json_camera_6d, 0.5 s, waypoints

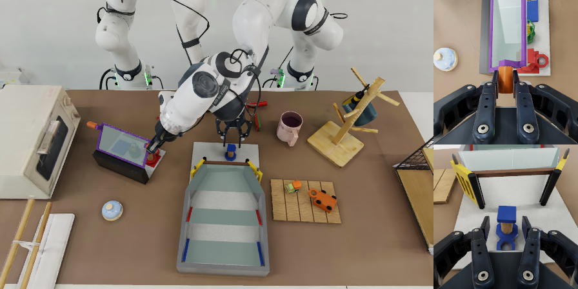R 56 2 1012, -9 99 -9, -99 -8 6, 51. L -208 11 890, -53 44 72, 37 -64 67, 20. Camera 886, 1 -58 -82
{"right": {"position": [0.056, 0.002, 1.012], "rotation": [-0.051, -0.092, -0.994, -0.995, -0.085, 0.059], "gripper": 0.051}, "left": {"position": [-0.208, 0.011, 0.890], "rotation": [-0.761, -0.625, -0.174, 0.374, -0.641, 0.670], "gripper": 0.020}}

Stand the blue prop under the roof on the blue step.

{"right": {"position": [0.054, 0.010, 1.006], "rotation": [-0.044, -0.096, -0.994, -0.995, -0.085, 0.052], "gripper": 0.050}, "left": {"position": [-0.208, 0.012, 0.890], "rotation": [-0.759, -0.628, -0.172, 0.376, -0.639, 0.671], "gripper": 0.000}}
